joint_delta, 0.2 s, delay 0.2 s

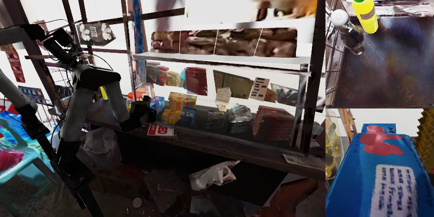R joints -14 120 37 66 -32 -9, 458 -257 54, 92 30 -24, 31 -95 0, 64. L joints -22 77 88 -72 -19 -32, 299 169 279, 54 14 -83, 25 -97 0, 91. Camera -56 -716 469, 71 50 -50, 58 -82 -1

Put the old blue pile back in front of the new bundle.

R500523505494497488459 L500500500500500500501
